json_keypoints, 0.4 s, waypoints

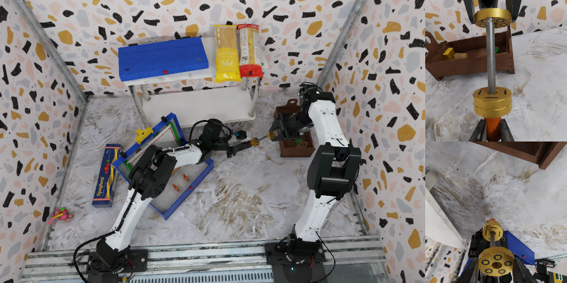R 393 -271 152, 11 52 -85, -97 -14 -21, 36. L 407 -187 71, 9 -96 -27, -98 -4 -19, 15. Camera -121 -12 949, 53 -3 -85, -5 -100 0
{"right": {"points": [380.1, -333.1, 254.1, 420.4, -266.9, 158.3, 366.1, -274.9, 146.4]}, "left": {"points": [396.3, -72.0, 103.4, 390.0, -187.6, 67.2, 424.7, -186.2, 73.8]}}

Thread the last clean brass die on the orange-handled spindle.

{"right": {"points": [374.6, -328.0, 265.5, 401.2, -261.2, 169.0, 382.0, -263.8, 164.0]}, "left": {"points": [396.3, -72.0, 103.4, 397.6, -187.3, 68.6, 417.2, -186.5, 72.4]}}
